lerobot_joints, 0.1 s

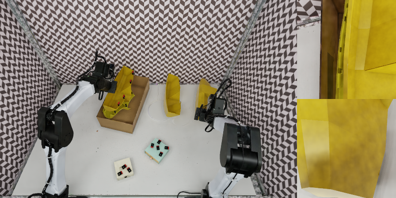R joints -11 100 54 -2 -3 3, 435 -376 74, 66 -8 -75, -19 -98 -6, 94. L joints -17 124 114 -38 -5 1, 560 153 172, 64 -11 -76, -24 -97 -7, 3. Camera -117 -60 870, 64 1 -77, 0 -100 0
{"right_j1.pos": -10.8, "right_j2.pos": 99.8, "right_j3.pos": 54.4, "right_j4.pos": -2.3, "right_j5.pos": -3.1, "right_j6.pos": 2.7, "right_grip.pos": 100, "left_j1.pos": -17.1, "left_j2.pos": 124.4, "left_j3.pos": 114.1, "left_j4.pos": -38.4, "left_j5.pos": -5.0, "left_j6.pos": 0.5, "left_grip.pos": 3}

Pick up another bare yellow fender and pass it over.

{"right_j1.pos": -10.8, "right_j2.pos": 99.8, "right_j3.pos": 54.4, "right_j4.pos": -2.3, "right_j5.pos": -3.1, "right_j6.pos": 2.7, "right_grip.pos": 100, "left_j1.pos": -16.5, "left_j2.pos": 125.7, "left_j3.pos": 112.3, "left_j4.pos": -36.1, "left_j5.pos": -4.5, "left_j6.pos": 1.1, "left_grip.pos": 0}
